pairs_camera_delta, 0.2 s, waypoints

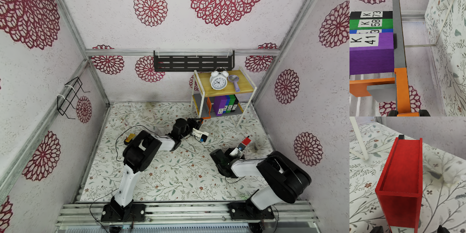R 363 208 884, 67 -30 68, 70 55 -45, 54. L 154 28 920, 77 -41 48, -9 69 72, 18. Camera 880, 0 -64 -77

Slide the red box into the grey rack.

R: position x=+10 y=-12 z=+18 rotation rx=-1.0 ry=+2.8 rz=+3.1 grip=+1 | L: position x=+0 y=+0 z=+0 grip=-15
